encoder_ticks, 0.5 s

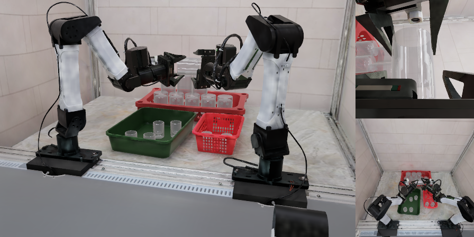R joints 34 89 39 52 -11 95, 363 -23 255, 71 70 3, 3 -7 100, 92. L joints -36 92 34 64 4 -78, 358 25 255, 75 -65 12, 22 8 -97, 66. Camera -870 -264 489, 92 23 -33, 24 -97 0
2437,3061,2494,2636,1925,3126,92,1636,3089,2440,2777,2098,1155,66

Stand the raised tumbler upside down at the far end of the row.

2436,3060,2497,2618,1933,3124,92,1633,3082,2443,2797,2095,1152,55
